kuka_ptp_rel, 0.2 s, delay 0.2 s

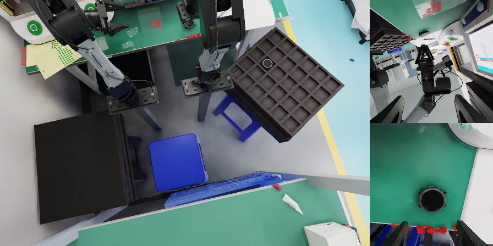R joints 1 80 48 -43 -2 -5, 275 -150 63, 27 4 -96, 11 -99 -1, 62. L joints 22 105 66 -89 66 -29, 271 105 151, 12 -94 -32, 94 1 33, 66. Camera -314 -27 799, 21 -1 -98, -21 -98 -4

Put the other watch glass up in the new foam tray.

R: PTP_REL {A1 0.05, A2 1.74, A3 -0.97, A4 3.49, A5 0.00, A6 -0.16}
R: GRIP(62.9)
